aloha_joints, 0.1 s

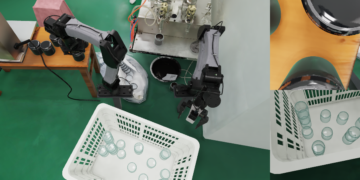R joints 172 43 31 -35 19 20, -226 -147 448, -58 40 -71, 58 82 0, 89. L joints 61 76 76 -80 12 51, 141 426 517, 25 5 -97, 17 -99 0, 62. Camera -492 109 1302, 46 0 -89, 0 -100 0
[1.069, 1.320, 1.323, -1.400, 0.212, 0.891, 0.67, 2.994, 0.746, 0.533, -0.618, 0.337, 0.352, 0.97]

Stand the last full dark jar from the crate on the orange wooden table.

[1.071, 1.321, 1.314, -1.388, 0.216, 0.892, 0.62, 2.994, 0.746, 0.533, -0.618, 0.337, 0.352, 0.98]
